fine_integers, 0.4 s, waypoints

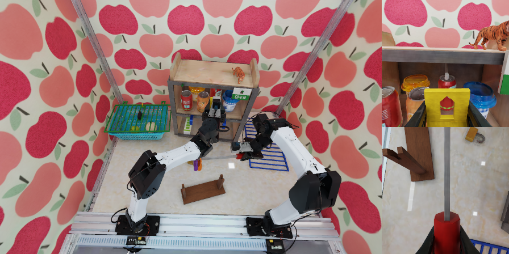R 274 -185 179, -7 41 -91, 99 16 0, 27. L 454 -45 365, 97 -11 21, -11 -99 1, 46. Camera -94 55 867, 62 1 -78, 2 -100 0
27355,-18523,17856,-18116,-21182,-3925,2682,45399,-4454,36453,19096,-1024,23747,4594

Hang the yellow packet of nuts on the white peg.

27301,-18537,17827,-18192,-21119,-4002,0,46648,-4690,36270,19129,-1288,23699,148
